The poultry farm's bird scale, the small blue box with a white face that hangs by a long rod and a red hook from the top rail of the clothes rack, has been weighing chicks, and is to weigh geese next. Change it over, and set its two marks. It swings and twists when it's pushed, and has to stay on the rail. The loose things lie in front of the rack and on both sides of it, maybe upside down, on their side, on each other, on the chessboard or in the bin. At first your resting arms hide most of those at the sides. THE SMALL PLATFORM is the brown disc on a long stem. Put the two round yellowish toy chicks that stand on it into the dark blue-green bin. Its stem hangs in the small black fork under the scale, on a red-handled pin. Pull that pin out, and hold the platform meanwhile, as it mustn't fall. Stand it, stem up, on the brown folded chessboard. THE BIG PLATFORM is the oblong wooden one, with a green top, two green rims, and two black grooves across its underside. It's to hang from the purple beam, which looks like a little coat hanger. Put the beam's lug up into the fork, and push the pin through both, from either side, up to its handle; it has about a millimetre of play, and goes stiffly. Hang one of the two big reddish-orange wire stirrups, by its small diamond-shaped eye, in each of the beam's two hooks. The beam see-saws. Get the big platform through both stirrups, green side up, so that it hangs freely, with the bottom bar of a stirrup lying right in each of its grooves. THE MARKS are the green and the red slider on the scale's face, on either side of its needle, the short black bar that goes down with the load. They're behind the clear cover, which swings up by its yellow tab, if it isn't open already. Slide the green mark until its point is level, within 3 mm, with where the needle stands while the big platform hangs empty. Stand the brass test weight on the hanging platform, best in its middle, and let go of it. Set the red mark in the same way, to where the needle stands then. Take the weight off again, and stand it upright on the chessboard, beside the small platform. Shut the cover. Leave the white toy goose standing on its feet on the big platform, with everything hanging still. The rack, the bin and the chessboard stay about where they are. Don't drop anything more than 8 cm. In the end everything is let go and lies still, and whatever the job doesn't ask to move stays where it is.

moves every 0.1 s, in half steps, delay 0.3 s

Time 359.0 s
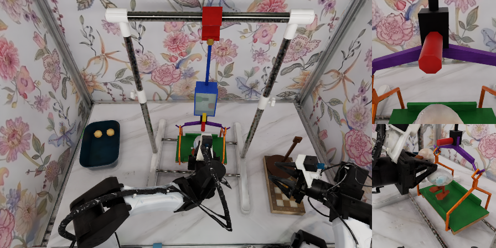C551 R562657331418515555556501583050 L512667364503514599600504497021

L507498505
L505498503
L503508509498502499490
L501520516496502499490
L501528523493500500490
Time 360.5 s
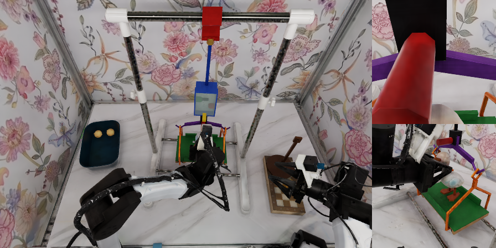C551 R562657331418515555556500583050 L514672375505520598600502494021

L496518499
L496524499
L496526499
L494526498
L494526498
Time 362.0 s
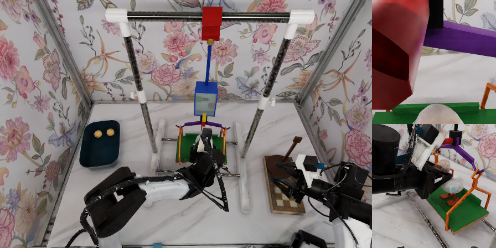C551 R562657331418515555556500583050 L514677375506522597600502494021

L498506499
L498506499
hold
hold
L498502499499500502524
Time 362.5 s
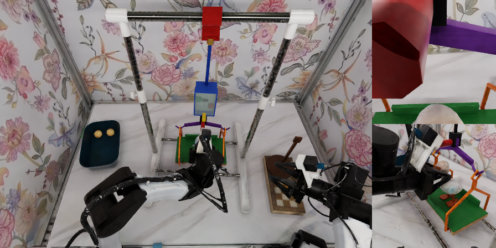C551 R562657331418515555556500583050 L513677375506522597600502494021

L498502499499500502524
L498502499499500502520
hold
hold
hold
L499498484
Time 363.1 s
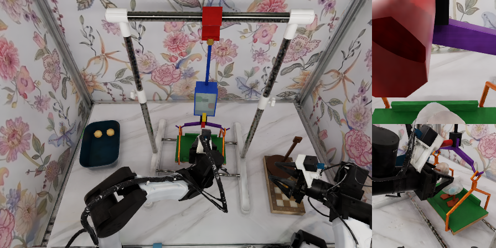C551 R562657331418515555556500583050 L513678375506522597600502494043

L497496469
L497488442
L498472423
L496460439503500495500
L492458445505498493500
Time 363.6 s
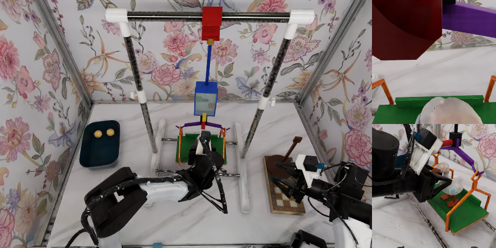C551 R562657331418515555556500583050 L512679374504523597600504495043

L488468450503496495500
L488476448
L493474451
L492474463
L489476470502496497500
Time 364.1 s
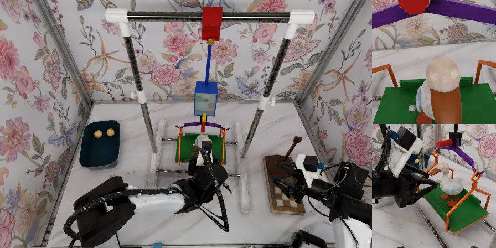C551 R562657331418515555556500583050 L513677361506523597600504493043

L489478473
L491478474
L491478474
L493478475
L493478475
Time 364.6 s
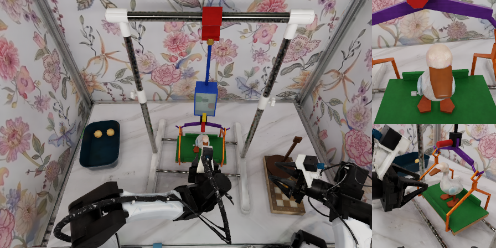C551 R562657331418515555556500583050 L513676355505523597600504493043

L492478480
L492478487
L493480493
L495480494
L495480494
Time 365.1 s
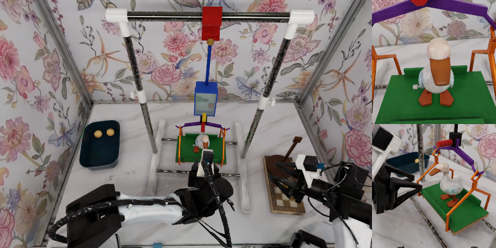C551 R562657331418515555556500583050 L512676352505523597600505493043

L495480494
L496482495
L498488496
hold
hold
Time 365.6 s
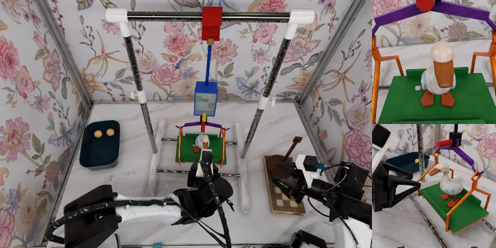C551 R562657331418515555556500583050 L512674351505523597600504494043

hold
hold
hold
hold
hold
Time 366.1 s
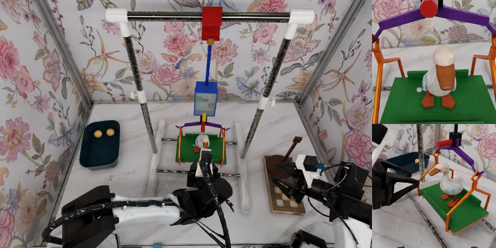C551 R562657331418515555556500583050 L511673351505522597600503494043

hold
hold
hold
hold
hold
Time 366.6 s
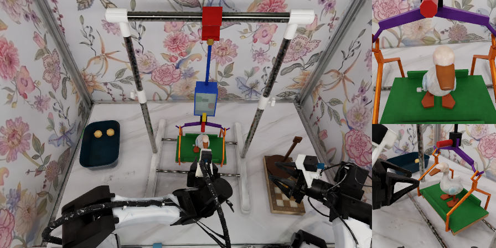C551 R562657331418515555556500583050 L511673351505522597600503494043

hold
hold
hold
hold
hold
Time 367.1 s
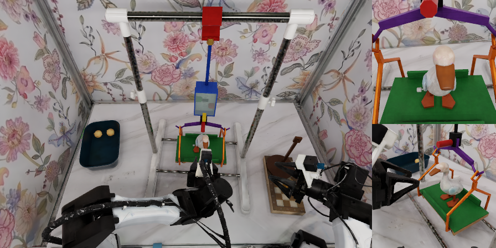C551 R562657331418515555556500583050 L511673351505522597600503494043

done
